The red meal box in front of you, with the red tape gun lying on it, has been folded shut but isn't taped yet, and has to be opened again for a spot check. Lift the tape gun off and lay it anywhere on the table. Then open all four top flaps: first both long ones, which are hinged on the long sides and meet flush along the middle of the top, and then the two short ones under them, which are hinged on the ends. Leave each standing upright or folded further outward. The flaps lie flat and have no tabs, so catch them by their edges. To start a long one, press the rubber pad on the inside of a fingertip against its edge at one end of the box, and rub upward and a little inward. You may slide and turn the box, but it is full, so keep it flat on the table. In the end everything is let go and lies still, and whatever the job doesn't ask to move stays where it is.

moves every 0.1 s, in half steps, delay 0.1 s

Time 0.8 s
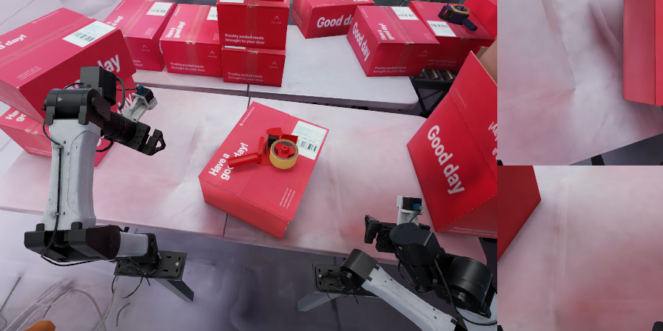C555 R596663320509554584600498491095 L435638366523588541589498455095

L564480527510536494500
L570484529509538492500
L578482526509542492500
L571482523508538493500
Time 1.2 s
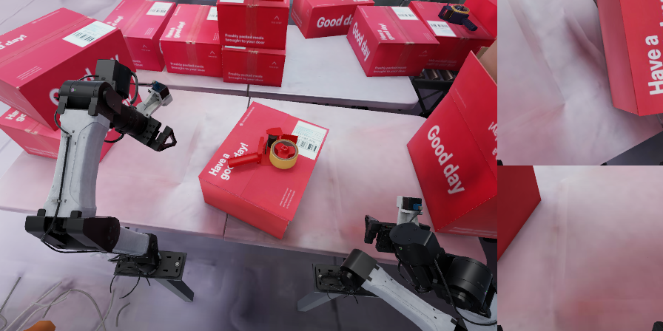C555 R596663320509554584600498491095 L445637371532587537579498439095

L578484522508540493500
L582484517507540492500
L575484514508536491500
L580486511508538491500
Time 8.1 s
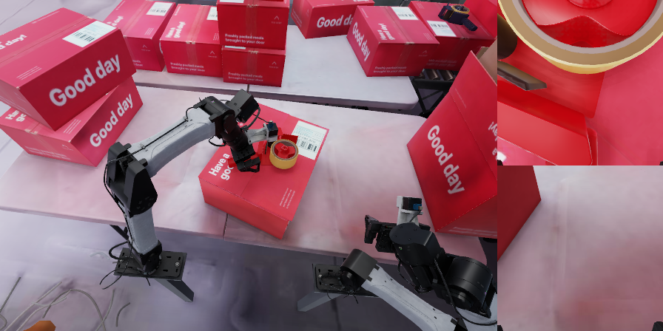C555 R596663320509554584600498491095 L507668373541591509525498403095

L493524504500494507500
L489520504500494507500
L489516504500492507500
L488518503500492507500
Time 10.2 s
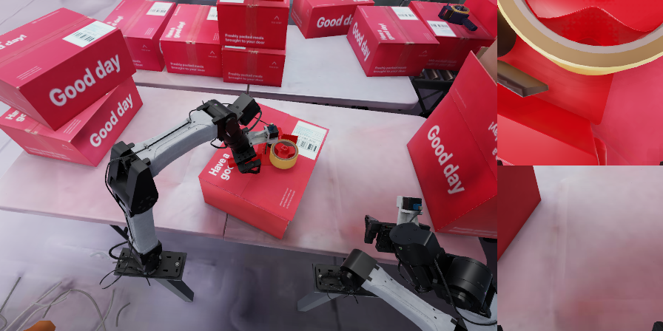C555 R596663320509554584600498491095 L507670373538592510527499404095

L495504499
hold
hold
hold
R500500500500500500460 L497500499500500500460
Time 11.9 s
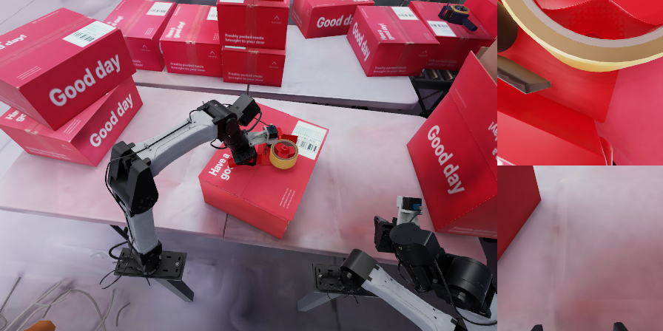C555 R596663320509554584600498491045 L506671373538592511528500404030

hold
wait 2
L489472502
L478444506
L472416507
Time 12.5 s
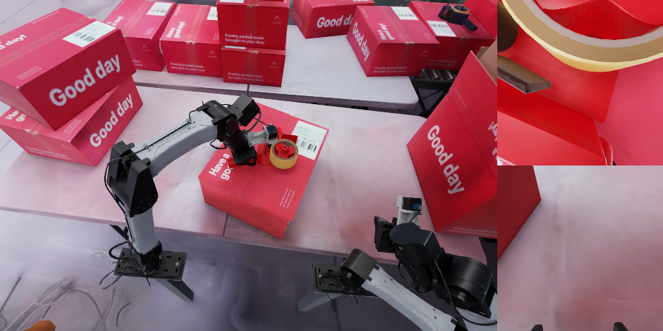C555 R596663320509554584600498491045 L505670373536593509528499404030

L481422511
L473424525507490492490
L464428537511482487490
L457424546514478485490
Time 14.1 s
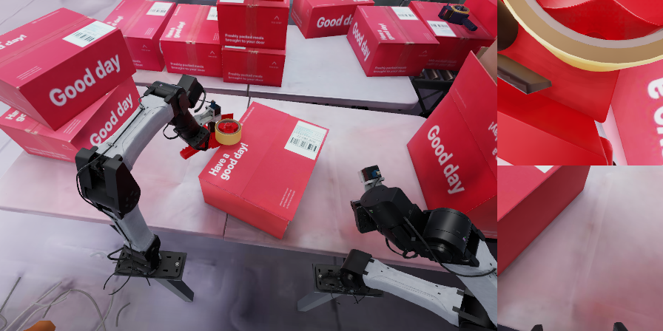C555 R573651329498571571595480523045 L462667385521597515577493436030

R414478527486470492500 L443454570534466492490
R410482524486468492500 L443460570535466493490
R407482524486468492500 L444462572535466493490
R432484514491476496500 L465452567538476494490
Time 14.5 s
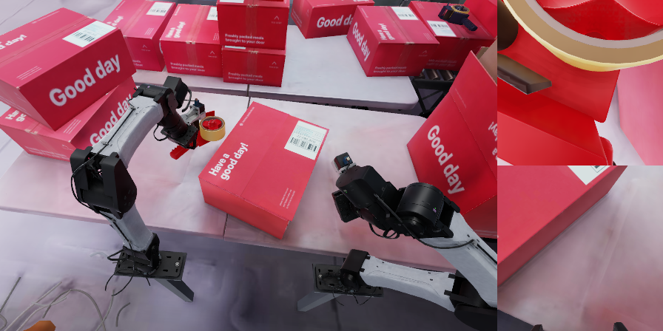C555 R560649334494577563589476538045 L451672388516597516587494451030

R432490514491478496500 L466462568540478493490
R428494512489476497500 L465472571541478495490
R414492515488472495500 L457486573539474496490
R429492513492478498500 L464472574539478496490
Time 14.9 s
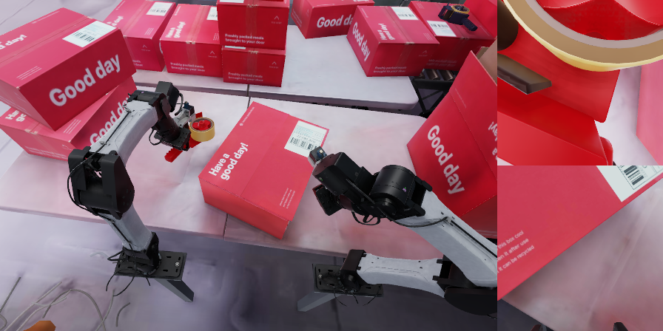C555 R549649337492582557583474549045 L444679389514597518592494461030

R427502510491476496500 L473478576542482496490
R424506509489476497500 L481490576542486496490
R414500511489474497500 L483508575540486497490
R429500509491478501500 L486490571540488497490
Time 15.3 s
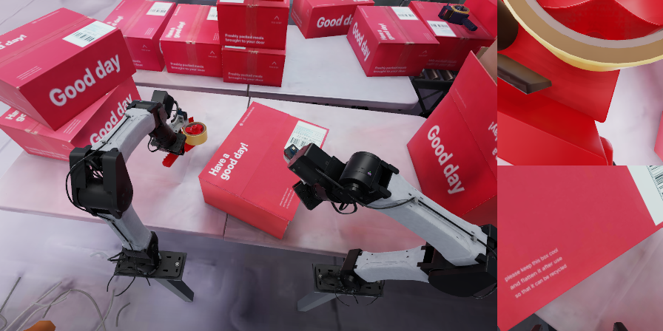C555 R537652340491586550576474559045 L440689389512598518595494468030

R429508504490478499500 L487490577543490498490
R428512503489476497500 L491496584544492500490
R412514505488474495500 L492512581543492498490
R430514503489478497500 L492498578539492500490
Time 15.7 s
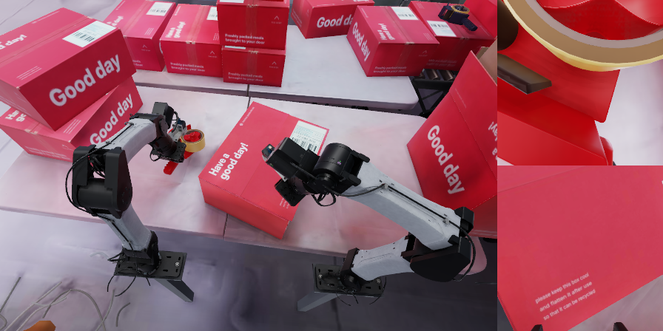C555 R526655342490589544569475568045 L439698389511597520596495471030

R431518501490478499500 L493504583538492498490
R430518499490478499500 L493510587539492500490
R414524499487474498500 L492524586539492500490
R430522499490480499500 L493510580535494500490
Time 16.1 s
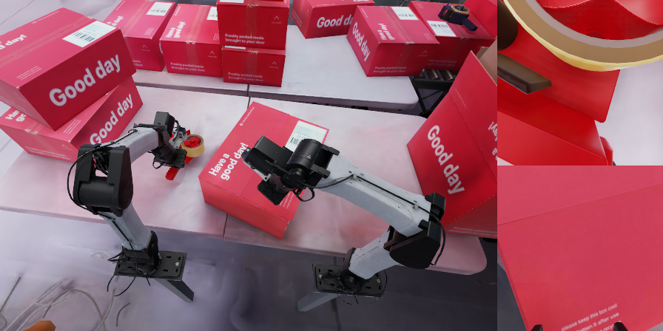C555 R515660343489592538561476575045 L438708389510597522596496474030

R437526495489480497500 L494494582535494500490
R442520492490480499500 L497478587538496498490
R440520493490480499500 L496480585537496499490
R448522493490482499500 L497480574532496500490
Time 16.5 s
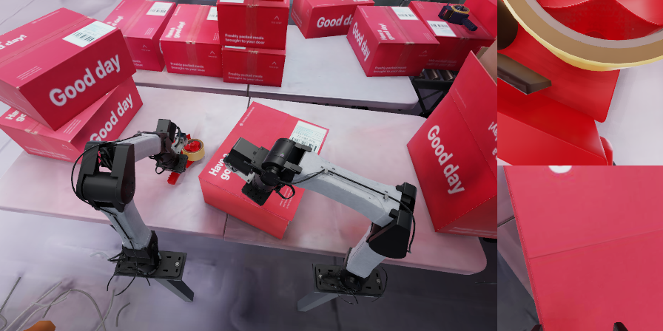C555 R508664343489594533555478581045 L438711390510596524597496474030

R457518493492486498500 L496478572531496501490
R465510492494488501500 L496478569531498501490
R475502493497492502500 L497484567528498500490
R486498492497494502500 L497488567528498500490
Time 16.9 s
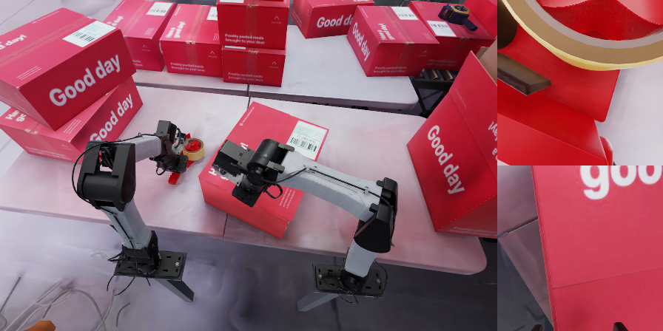C555 R503668343489595530551480584045 L438713392510596527597497474030

R490496494 L496492565526498501490
R492496493 L497494562526498501490
R492496493 L496496560523498500490
R492496493 L497498559523498500490
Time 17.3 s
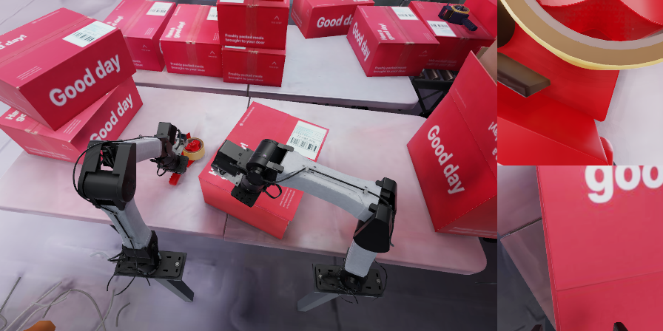C555 R503667343488595530551480584045 L438714392510595528597497474030

R492496493 L496496558522498501490
R493498492 L497492555521498500490
R493498492 L497488555519498501490
R496500493 L497488555519498501490
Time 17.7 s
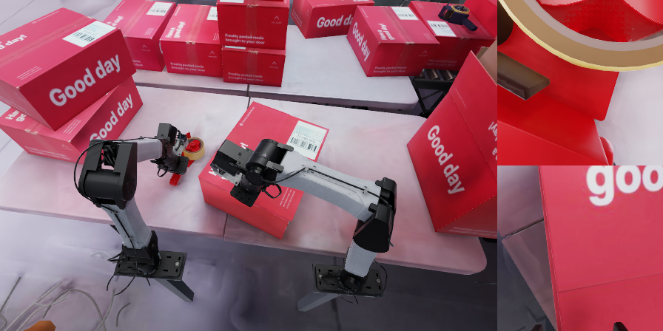C555 R502667343487595529551481584045 L438715393510595529597497474030

R497500495 L497488555521498500490
R498500497 L497488555521498500490
R498500497 L497488555519498501490
R498500497 L497488555519498501490
R498500497 L496488553519498501490
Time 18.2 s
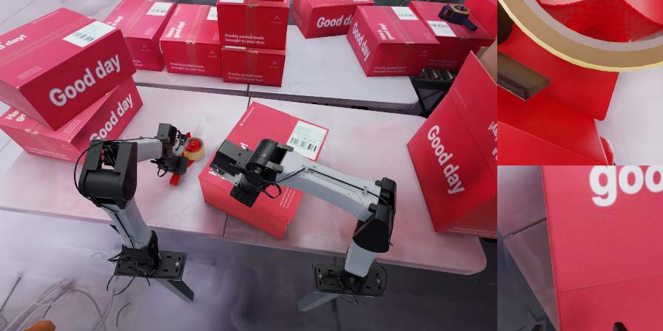C555 R502667343487595529550481584045 L438715393510595529597497474030

R498500497 L496488553519498501490
R498498497 L499488554519498501490
L497488555519498501490
R502500496 L496488553519498501490
R502502496 L497486555519498501490
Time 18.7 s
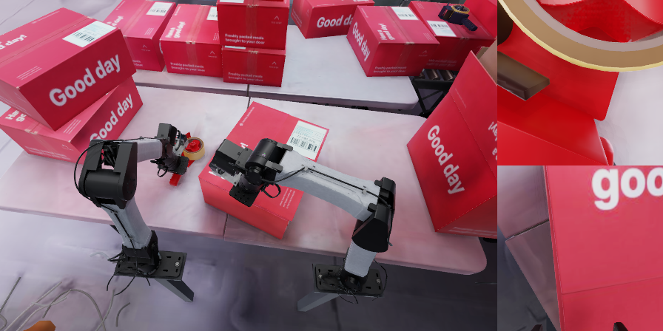C555 R501667343487595529550481585045 L438715393510595529597497474030

R502502496 L499486554519498501490
R504502495 L498488552519498501490
R504502495 L496488553519498501490
R504502495 L496488553519498501490
R505502497 L499486554519498501490
R503502498 L498486552519498501490
R503502498 L496486553519498501490
R503502498 L496488553519498501490
R503502498 L496488553519498501490
R503502498 L498488552519498501490
R503502498 L499486554519498501490
L497488555519498501490
L496488553519498501490
L498488552519498501490
R500506500 L497486555519498501490
R500512500 L496486553519498501490
R500514500 L496488553519498501490
R498520501 L499488554519498501490
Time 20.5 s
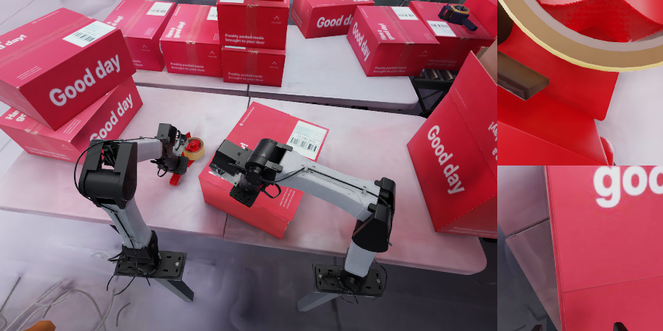C555 R502668342488595528550481585045 L438715393510595529597497474030

R497522502 L498488552519498501490
R495518503 L496488553519498501490
R495518503 L496488553519498501490
R495516503 L497488555519498501490
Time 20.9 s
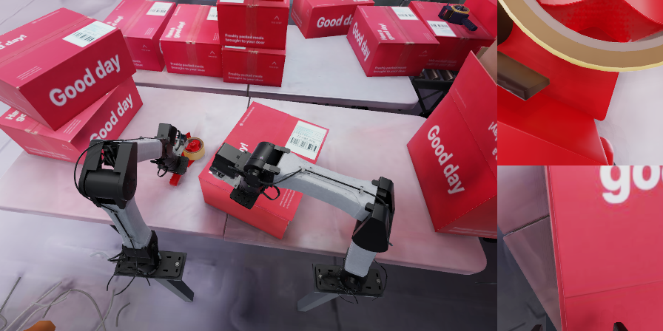C555 R502670342488595528549481585045 L438715393510595529597497474030

R495516503 L497486555519498501490
R497514502 L497486555519498501490
R495514503 L497486555519498501490
R497514502 L497486555519498501490
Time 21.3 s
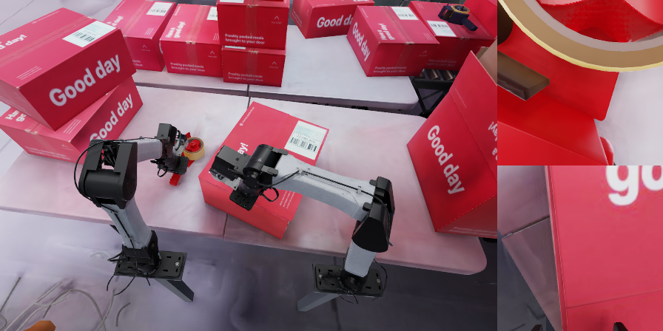C555 R502673342489596527549481585045 L438715393510595529597497474030

R497514502 L496486553519498501490
R497512502 L496486553519498501490
R498510501 L497486555519498501490
R498514501 L498488552519498501490
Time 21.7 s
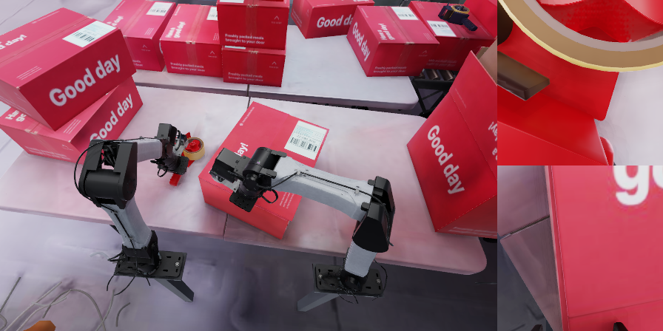C555 R502675342488595528549481585045 L438715393510595529597497474030

R500500500500500500500 L497486555519498501490
L497488555519498501490
L497486555519498501490
L496486553519498501490
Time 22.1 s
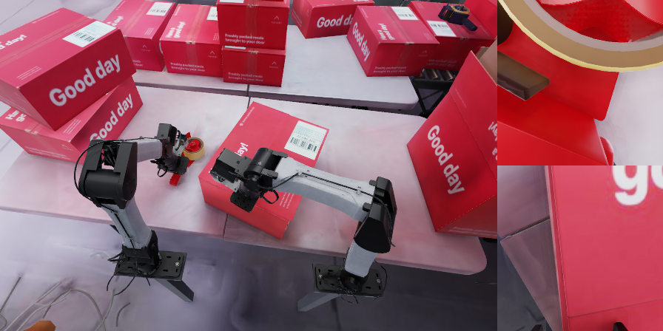C555 R502675342488595528549481585045 L438715393510595529597497474030

R511500519502500499500 L498488552519498501490
R518500536 L496488553519498501490
R522502543503502498500 L497488555519498501490
R519502537 L496488553519498501490
R515502533 L499486554519498501490
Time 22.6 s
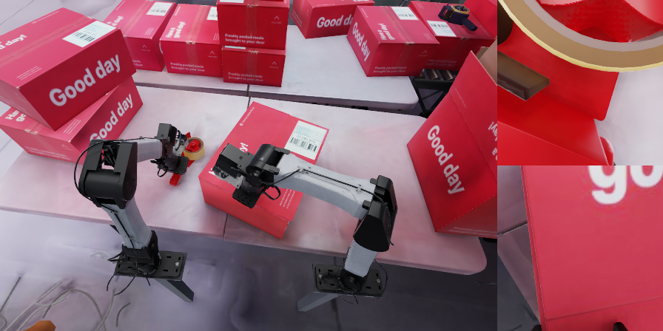C555 R503675345488596527548481586045 L438715393510595529597497474030

R518502538506502499500 L499486554519498501490
R521502544508504498500 L498488552519498501490
R524502549509506499500 L497486555519498501490
R527502554511508498500 L497486555519498501490
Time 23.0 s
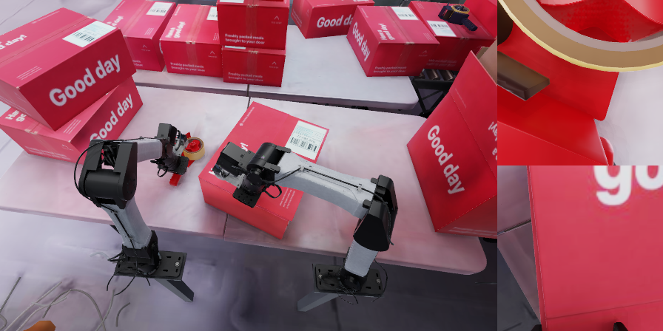C555 R503675345487596525546483587045 L438715393510595529597497474030

R530502559512510497500 L497486555519498501490
R532504563514510496500 L498488552519498501490
R534504566516512495500 L496486553519498501490
R534504566518512494500 L496488553519498501490
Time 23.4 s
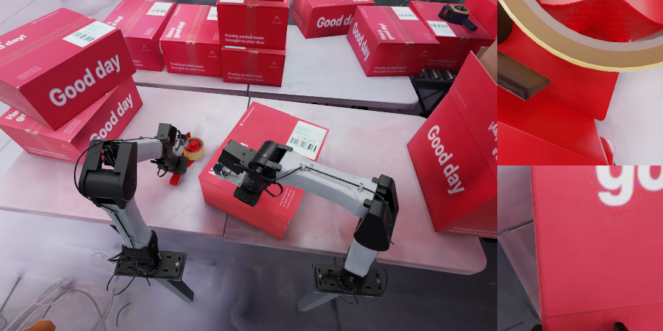C555 R503675345485596523545486588046 L438715393510595529597497474030

R534504566518512494500 L499486554519498501490
R532504567518512492500 L496486553519498501490
R531504565519512493500 L497486555519498501490
R534504566519512493500 L497486555519498501490
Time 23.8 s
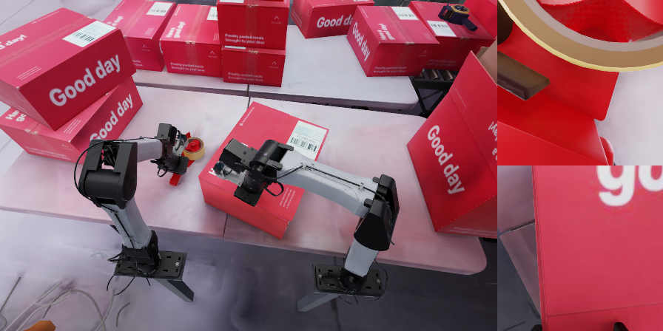C555 R503675345485596522545487588046 L438715393510595529597497474030

R532504567519514493500 L497486555519498501490
R534504566520514491500 L497486555519498501490
R532504567520514491500 L498488552519498501490
R532504567520514491500 L497486555519498501490
R532504567521514492500 L497486555519498501540
R533504569521514492500 L497486555519498501540
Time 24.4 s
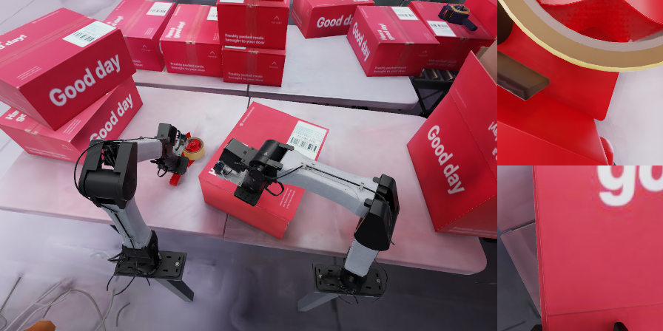C555 R503675345485596522545487589046 L438715393511595530597497474036

R535498568520514491500 L498486552519498501540
R535492568520514491500 L496486541514498501528
R535488568521514492500 L496486533513498502523
R535484568521514492500 L496488525508498502510
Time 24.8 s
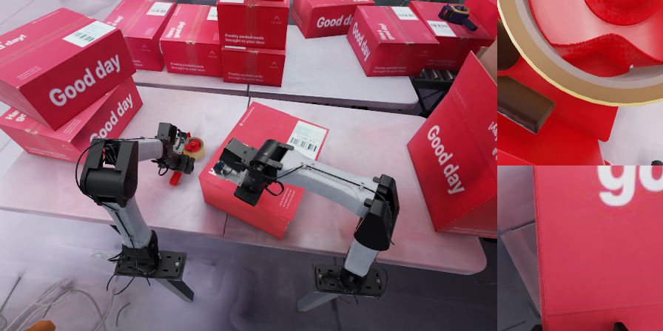C555 R503675345485596521545487589046 L438715397511593535597498474094

R535482568521514492500 L494490522506498503500
R535478568521514492500 L495490519505498501500
R535474568523514491500 L495490519505498501500
R535472568524514493500 L495492519
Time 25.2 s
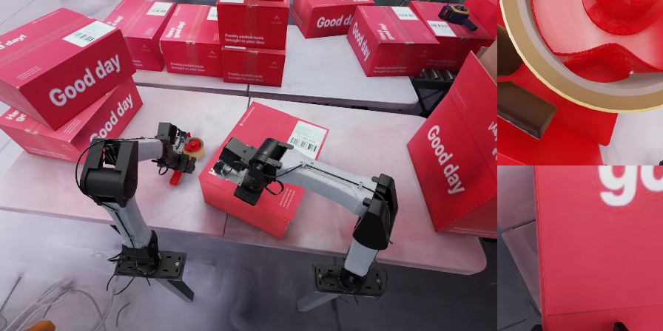C555 R503674345485597520544488589046 L438715397511593535597498474094

R536468567524514493500 L495492519
R536466567525514495500 L497492518
R536462567526516494500 L494464506
R536458567528516493500 L489438493
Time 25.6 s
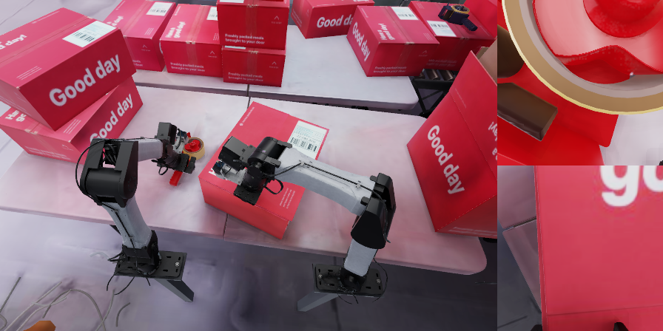C555 R503674345486597519544489589046 L438715397511593535597498475094

R536456567529516495500 L486412480
R538456566531516494500 L487414486505498501500
R538448566534518494500 L500410493508500502500
R540444565537518492500 L514414492505502501500
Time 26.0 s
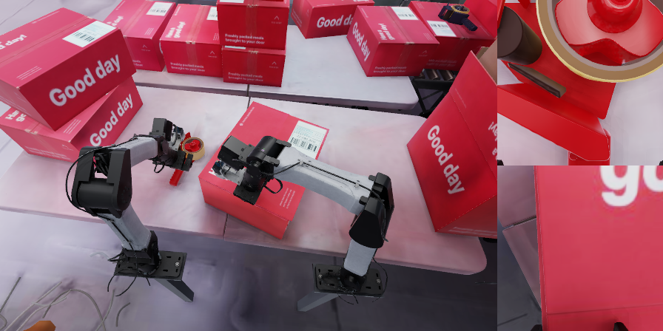C555 R504673346487597520544487589046 L436704395511592538597499476094

R538446557538518490500 L521406488505504501500
R539452559538518490500 L518420494506502503500
R541444555538518490500 L531424505508504502500
R542438552536520491500 L542432513509504504500
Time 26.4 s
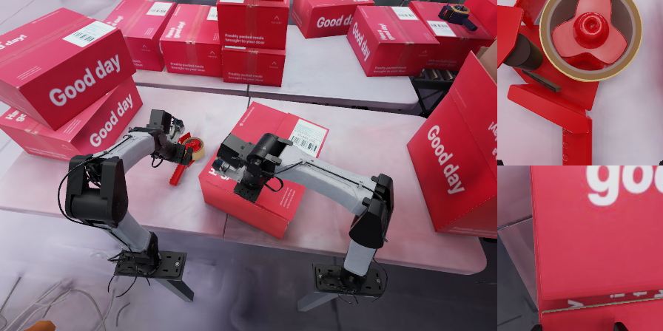C555 R504670346488597523544484589046 L440694394512591540596499473094

R544428548536520491500 L556426521511504503500
R543436547534518492500 L542436520511502503500
R555422540539520496500 L550424526515502503500
R566402534546524499500 L563416533518502503500
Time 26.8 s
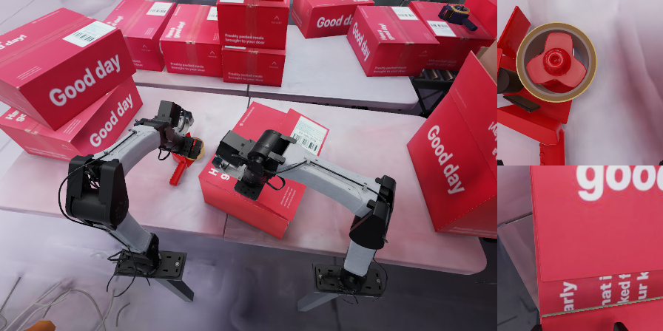C555 R505664345490595528545479587046 L450684398515588544595500469094

R589380522551532508500 L577408536521504504500
R607368512554542513500 L575414537518504503500
R617384506548548519500 L558438529514500504500
R618410508542550517500 L550452522510498506500
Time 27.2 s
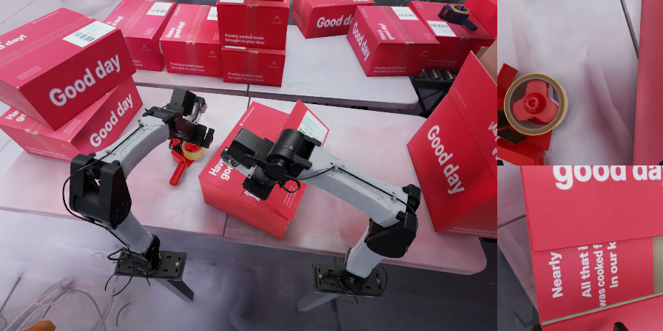C555 R515647340483589543556473578046 L463671403518583552593502464094

R601438515536548514500 L540462514510498506500
R603452514530548515500 L545460513512498505500
R608458511528548516500 L547456514514500504500
R607462509527546514500 L547458514514500504500
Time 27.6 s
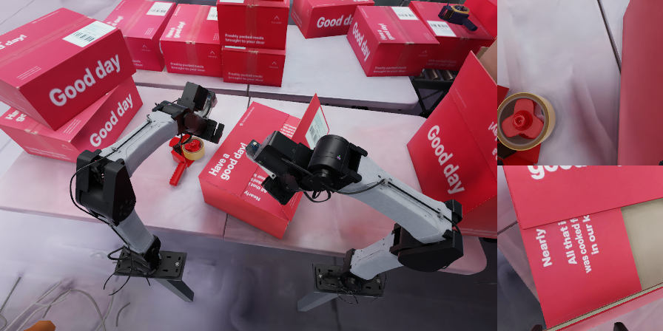C555 R524641335477584548569480569046 L471667404519581555592505461094

R616468504524546514500 L553462508515500503500
R619476505523546512500 L556470500515498503500
R612482506522544510500 L554472501515498503500
R618490503522538506500 L557472502517498502500
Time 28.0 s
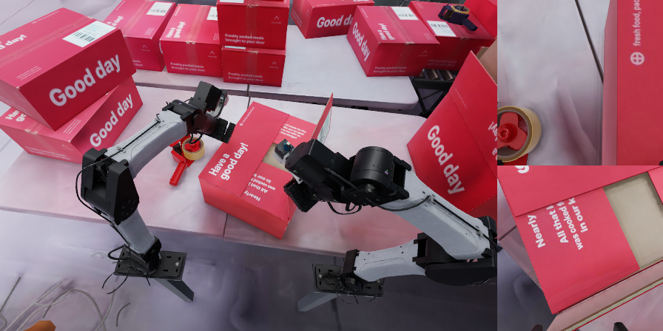C555 R534639330472582551577488562046 L480665401520580556591507458094

R618498503523534500500 L560470504521498500500
R611502505523530496500 L558470504521498500500
R613514504521526492500 L560472500522498499500
R610522503518524492500 L561478497522498499500
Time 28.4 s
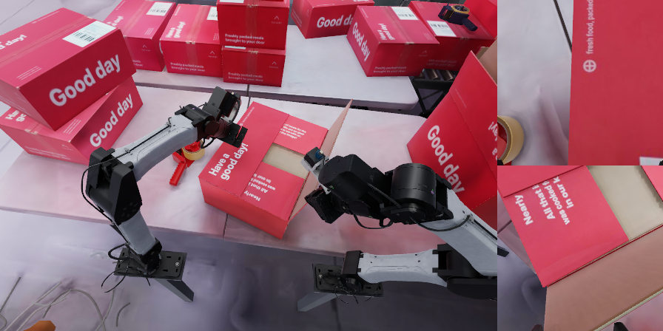C555 R547640324470579553581493558046 L490664398522577560589510456094

R602524505518522492500 L556480497521496497500
R603538502512516484500 L556490493520496498500
R605548501509512479500 L556500488518496499500
R600550502508508474500 L551502489516496500500
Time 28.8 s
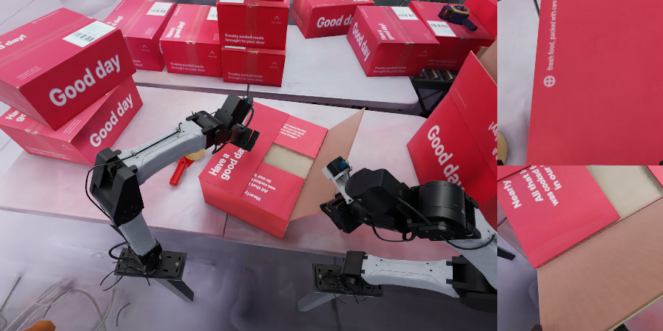C555 R555644321466578552584501554046 L499663395524573564588511454094

R578532491512500481500 L555502487516496500500
R556514486515494486500 L553500488518496499500
R543500482517490493500 L550500490518496499500
R539496484517490493500 L533496497513494499500
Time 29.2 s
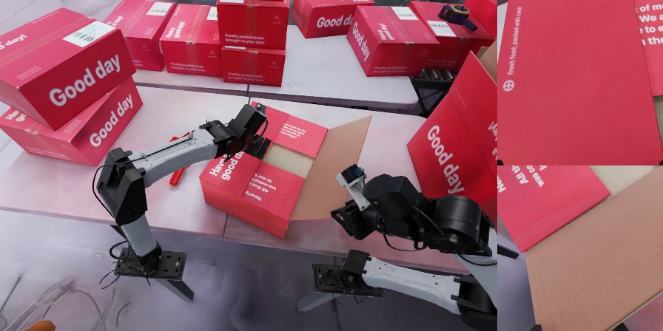C555 R561648318465578552584501554046 L509666390526570567587514452094

R538496478512490497500 L526494501513494499500
R530492487507498508500 L523492503513494499500
R518490499506506510500 L519490505513494499500
R516490507504512511500 L515490505511494498500
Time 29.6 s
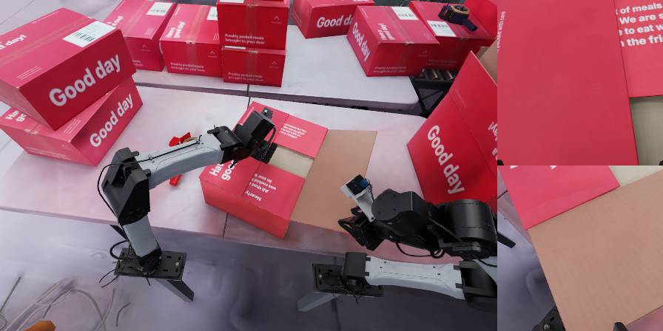C555 R564648314462578550579499562046 L512666389526568569586515452094

R510490510506512510500 L505492509509494499500
R508490509506510510500 L503490510509494499500
R508490509508508509500 L503490510507494500500
R506490510507508508500 L502492508507494500500
